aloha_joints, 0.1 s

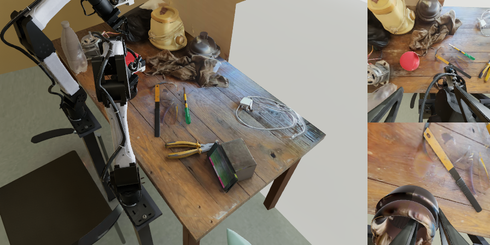R joints 64 126 109 -66 11 46, 226 166 89, 22 2 -98, 30 -95 4, 32. L joints 13 77 98 -84 7 11, 277 279 314, 47 0 -88, 2 -100 1, 92. Camera -117 -688 891, 39 54 -75, 81 -59 0
[0.233, 1.352, 1.714, -1.465, 0.120, 0.197, 1.00, 1.118, 2.197, 1.895, -1.155, 0.199, 0.797, 0.34]

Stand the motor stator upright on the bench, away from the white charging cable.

[0.233, 1.352, 1.714, -1.465, 0.120, 0.197, 1.00, 1.143, 2.275, 1.924, -1.107, 0.149, 0.764, 0.00]
